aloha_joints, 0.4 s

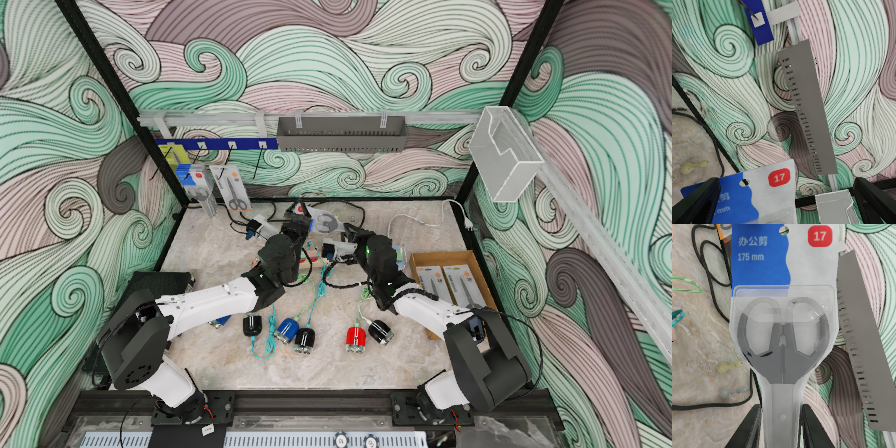R joints 28 85 44 32 0 -69, 406 -90 235, 87 46 -15, 29 -25 92, 29. L joints -47 94 59 37 -44 -70, 410 47 300, 100 -4 2, -3 -32 95, 95. Camera -108 -69 883, 64 1 -77, 0 -100 -1
[-0.814, 1.646, 1.029, 0.653, -0.770, -1.218, 0.99, 0.480, 1.480, 0.763, 0.566, 0.004, -1.207, 0.30]

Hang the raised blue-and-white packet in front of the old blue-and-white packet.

[-0.808, 1.642, 1.039, 0.644, -0.771, -1.209, 1.00, 0.522, 1.592, 0.794, 0.877, 0.020, -1.272, 0.24]
